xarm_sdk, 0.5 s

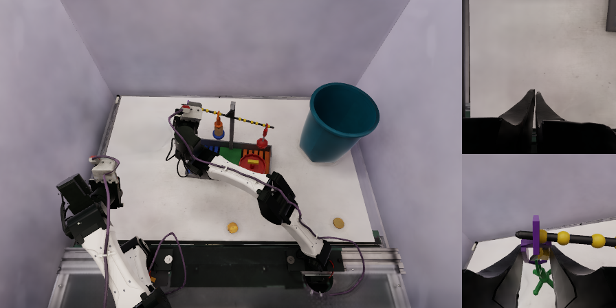R 455 160 287, 100 1 8, 3 -96 -26, 28. L 186 366 202, 76 0 -65, 0 -100 0, 0. Camera -116 20 987, 49 -2 -87, 0 -100 2
right.set_servo_cartesian([455.3, 159.7, 287.5, -73.1, -74.1, -105.6])
right.set_gripper_position(287)
left.set_servo_cartesian([185.6, 365.6, 202.3, 179.9, -49.7, 0.1])
left.set_gripper_position(0)

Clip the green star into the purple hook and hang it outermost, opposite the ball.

right.set_servo_cartesian([451.3, 146.0, 282.2, -76.8, -74.9, -107.0])
right.set_gripper_position(0)
left.set_servo_cartesian([185.6, 365.5, 202.3, 180.0, -49.6, -0.1])
